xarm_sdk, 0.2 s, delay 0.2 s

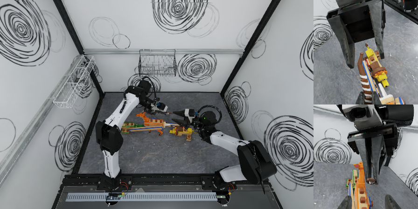R 297 -44 266, 25 97 7, 94 -26 21, 40. L 321 14 268, -16 -82 -54, -81 42 -41, 9. Camera -126 65 886, 64 -1 -77, 0 -100 1
right.set_servo_cartesian([297.3, -44.2, 265.8, 71.6, -76.9, -176.4])
right.set_gripper_position(370)
left.set_servo_cartesian([320.7, 13.9, 267.6, -143.1, -47.2, -146.5])
left.set_gripper_position(86)

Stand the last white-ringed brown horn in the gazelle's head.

right.set_servo_cartesian([308.1, -27.9, 270.0, 69.7, -76.7, -175.6])
right.set_gripper_position(383)
left.set_gripper_position(0)
